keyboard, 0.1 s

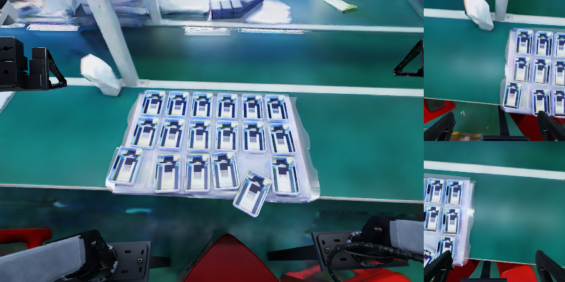R 404 253 311, -3 87 49, 100 1 5, 93. L -308 251 266, -4 87 49, 100 1 6, 93. Camera 566, 1 86 52, 100 -1 0

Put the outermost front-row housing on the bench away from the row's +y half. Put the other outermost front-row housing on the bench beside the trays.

R> a6 f7 s3 k1 x6 L> d1 f8 s1 k1 x6
